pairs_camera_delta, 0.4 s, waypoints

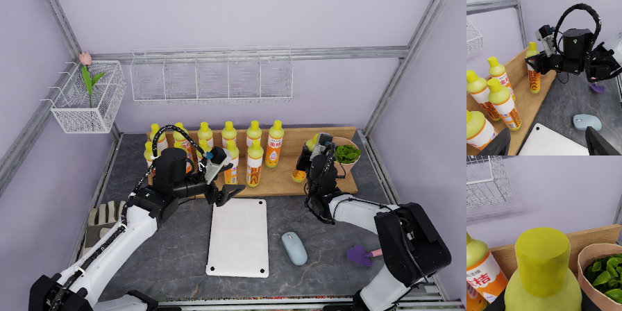R 267 -27 909, 11 -68 72, 98 18 2, 46. L 5 57 724, 88 -13 46, 41 71 -58, 76. Camera 898, 0 -64 -77

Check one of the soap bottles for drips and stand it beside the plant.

R: position x=+26 y=-69 z=+47 rotation rx=+1.9 ry=+8.9 rz=-2.5 grip=-45 | L: position x=+1 y=+3 z=+9 rotation rx=-0.8 ry=-0.8 rz=-0.3 grip=+1
